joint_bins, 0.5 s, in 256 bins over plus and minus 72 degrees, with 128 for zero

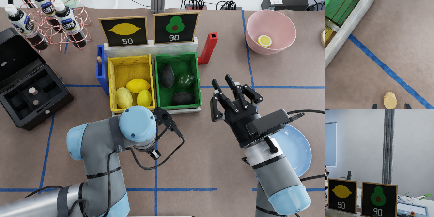R joints 14 -75 101 -2 32 19, 473 -177 292, 93 36 -5, 36 -93 0, 36. L joints -22 -134 -92 -88 -104 -26, 347 34 43, 0 0 -100, -76 -65 0, 41. Camera 229 -12 786, 33 -2 -95, -1 -100 2

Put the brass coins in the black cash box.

128 128 128 128 128 128 107 128 128 130 126 128 128 3
